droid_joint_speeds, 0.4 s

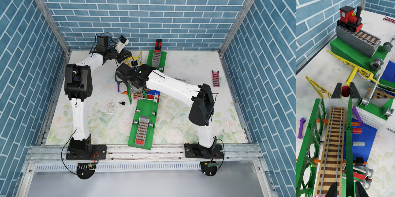R joints 58 114 109 -68 29 41, 303 26 190, 52 -5 -85, 17 -97 16, 26. L joints -7 133 103 -8 48 26, 569 102 150, 44 -81 -40, -87 -49 4, 13. Camera -171 13 890, 49 -3 -87, -1 -100 2

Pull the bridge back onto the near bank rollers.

[-0.01, -0.01, -0.09, 0.06, 0.00, -0.01, 0.72, 0.00, 0.00, 0.00, 0.00, 0.00, 0.00, 1.00]
